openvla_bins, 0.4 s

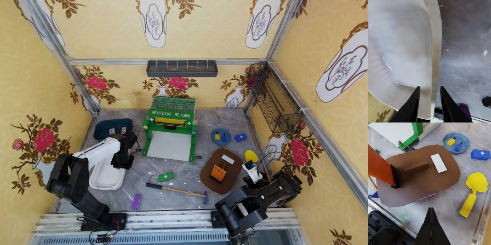R 300 280 778, -36 5 93, 84 -41 34, 0. L -335 251 877, -23 68 69, 97 18 15, 37. Camera 895, 1 -64 -77

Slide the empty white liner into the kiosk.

128 128 128 128 128 128 0 128 128 128 128 128 128 100
